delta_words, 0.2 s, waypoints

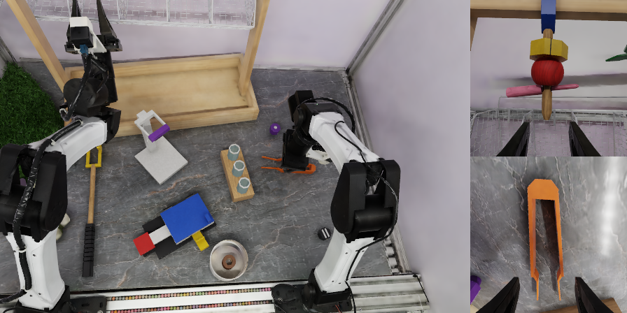R 252 816 387, -1 100 0, -12 0 -99, 58. L -250 478 553, -15 -62 77, 98 -1 19, 37. Camera 865, 10 90 43, 99 -11 0

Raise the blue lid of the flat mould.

R away 1 tipaway 1 open 1 L left 3 up 1 tipaway 0 open 1
